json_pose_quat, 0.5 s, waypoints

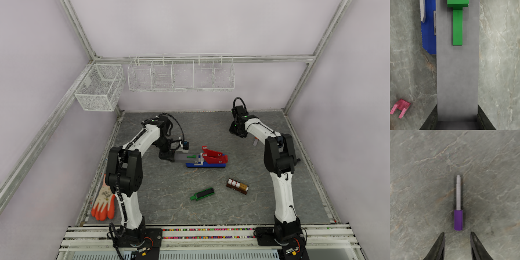R 544 -199 37, 45 -8 -89, -40 -91 -12, 32. L 346 173 86, -5 -28 -96, -100 0 5, 38. Camera -118 54 881, 63 0 -78, -1 -100 -1
{"right": {"position": [0.544, -0.199, 0.037], "rotation": [0.012, -0.948, 0.216, -0.235], "gripper": 0.032}, "left": {"position": [0.346, 0.173, 0.086], "rotation": [0.120, 0.702, -0.697, 0.083], "gripper": 0.038}}

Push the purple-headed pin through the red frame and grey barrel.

{"right": {"position": [0.543, -0.200, 0.038], "rotation": [0.014, -0.946, 0.218, -0.240]}, "left": {"position": [0.360, 0.156, 0.092], "rotation": [0.098, 0.702, -0.698, 0.101], "gripper": 0.000}}
